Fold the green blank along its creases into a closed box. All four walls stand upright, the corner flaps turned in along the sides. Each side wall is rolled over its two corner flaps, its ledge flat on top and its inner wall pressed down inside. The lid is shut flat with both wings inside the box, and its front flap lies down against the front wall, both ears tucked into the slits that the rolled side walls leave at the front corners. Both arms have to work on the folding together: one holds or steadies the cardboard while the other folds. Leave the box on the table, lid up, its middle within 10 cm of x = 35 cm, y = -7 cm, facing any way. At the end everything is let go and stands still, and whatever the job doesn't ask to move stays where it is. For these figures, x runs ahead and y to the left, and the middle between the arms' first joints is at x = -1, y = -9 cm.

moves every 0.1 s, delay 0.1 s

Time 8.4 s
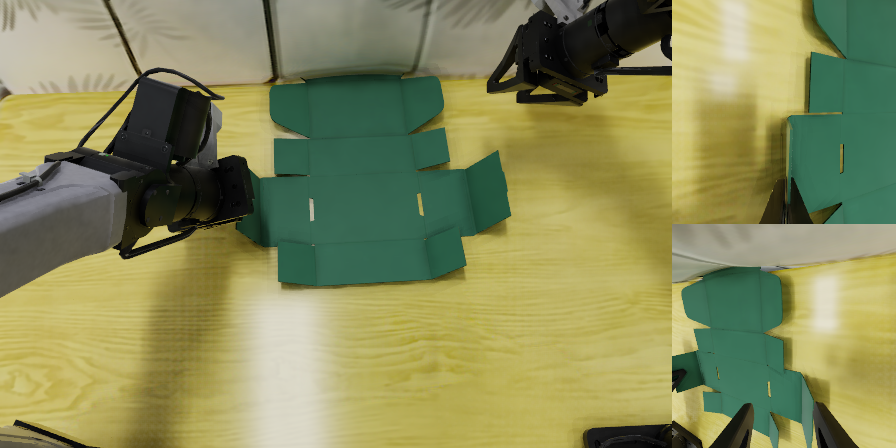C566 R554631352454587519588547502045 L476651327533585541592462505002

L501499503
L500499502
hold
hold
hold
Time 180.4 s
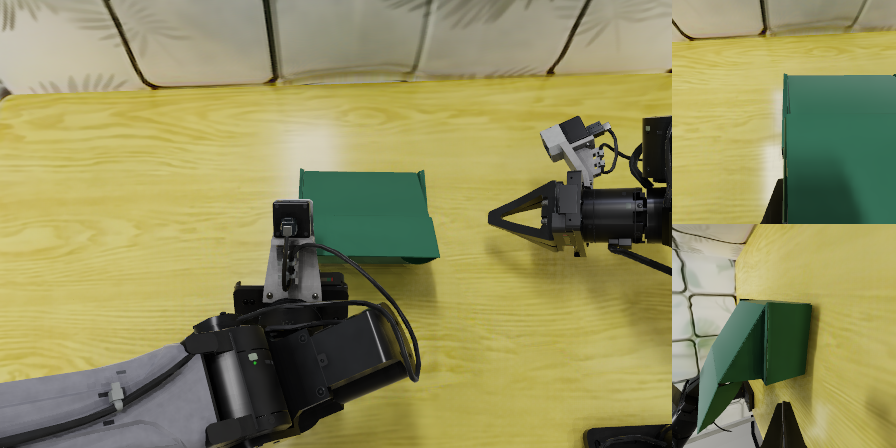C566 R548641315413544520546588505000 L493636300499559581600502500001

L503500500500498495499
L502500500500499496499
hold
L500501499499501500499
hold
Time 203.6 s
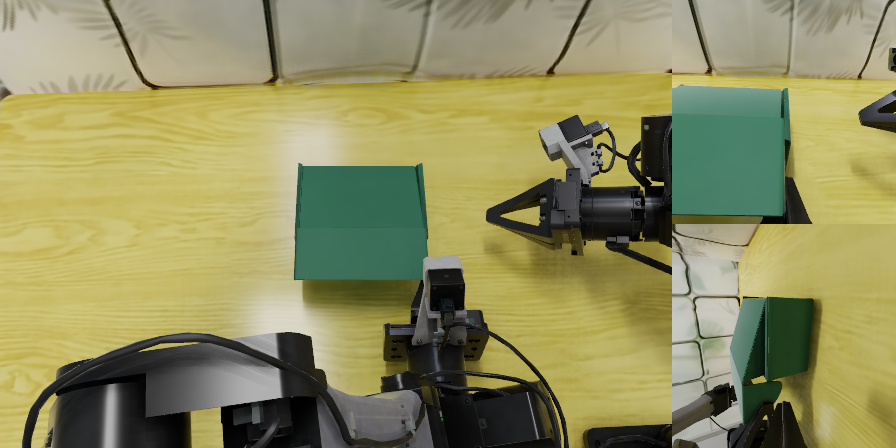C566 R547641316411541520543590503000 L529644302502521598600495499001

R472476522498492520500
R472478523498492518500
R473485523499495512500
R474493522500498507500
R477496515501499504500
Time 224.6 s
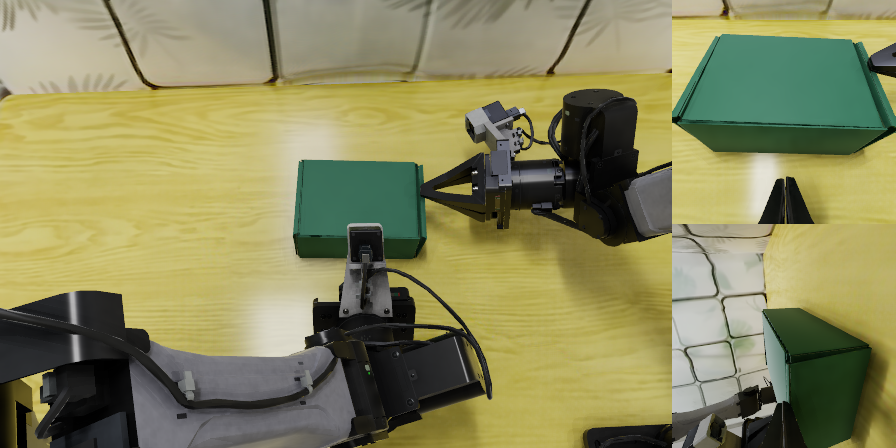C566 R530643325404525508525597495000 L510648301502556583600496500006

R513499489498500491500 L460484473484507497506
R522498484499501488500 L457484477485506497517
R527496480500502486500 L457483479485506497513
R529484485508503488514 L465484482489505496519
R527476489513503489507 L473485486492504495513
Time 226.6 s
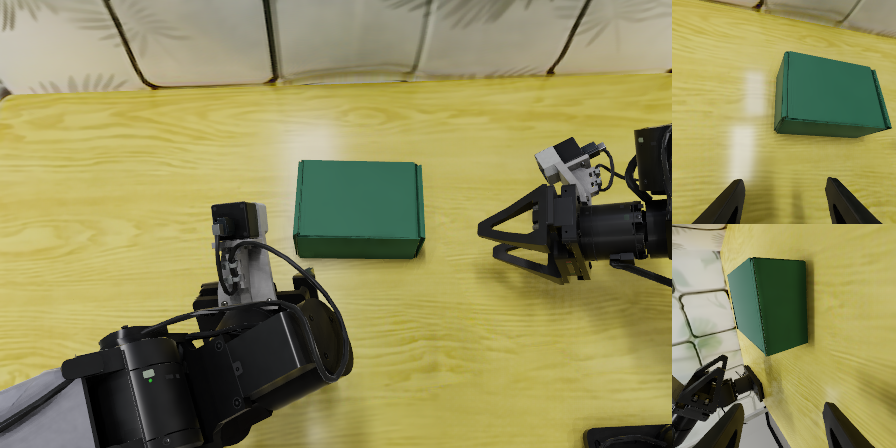C566 R546639308415550515549587491060 L490633295516566573597477500059

R497489508506499502500
R497491506504499502500
R498493504503499501500
R499496502
hold
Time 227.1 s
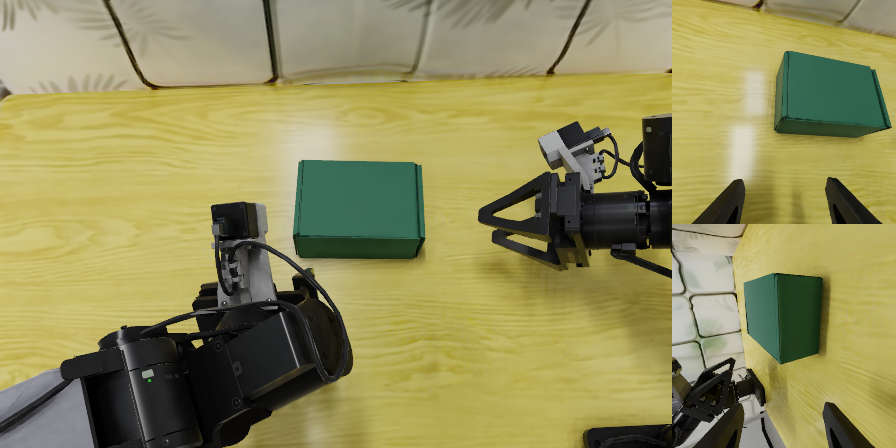C566 R546636311414547518547588497060 L490633295516566573597477499059

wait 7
R500501498
R500501498
R500502498
R500502498
R500502499
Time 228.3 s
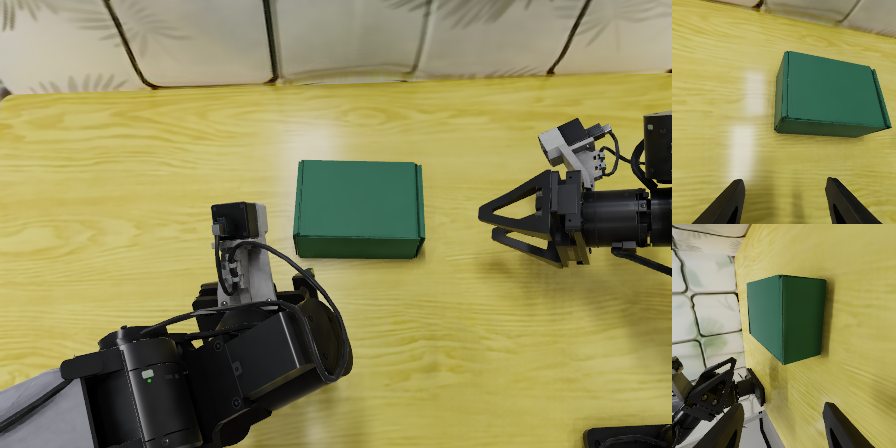C566 R546636311413547518547588498060 L490633295516566573597477499059

R500502499
hold
hold
hold
hold
hold
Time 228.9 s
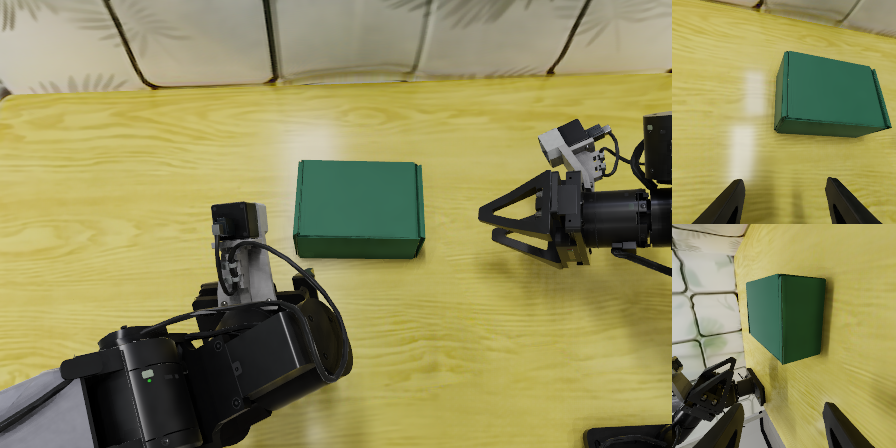C566 R546636311413547518547588498060 L490633295516566573597477499059

hold
hold
hold
hold
hold
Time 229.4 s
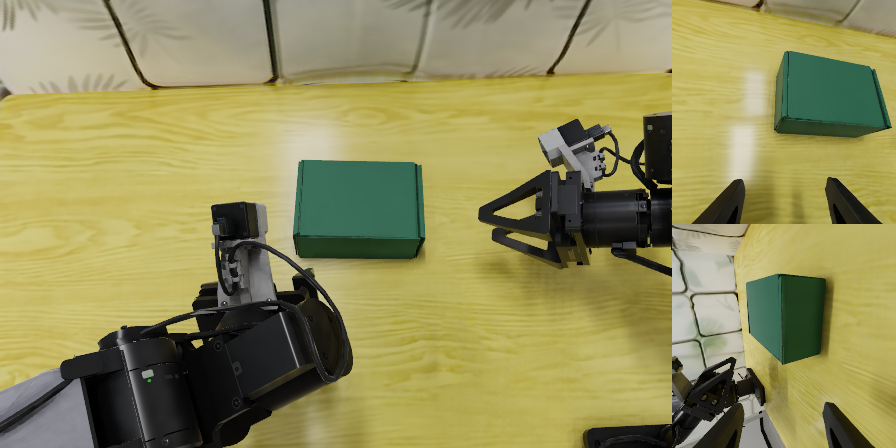C566 R546636311413547518547588498060 L490633295516566573597477499059

hold
hold
hold
hold
hold
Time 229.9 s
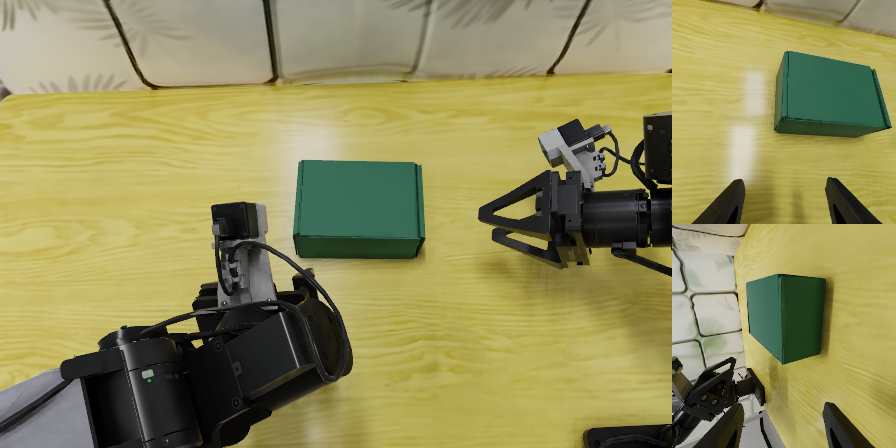C566 R546636311413547518547588498060 L490633295516566573597477499059

done
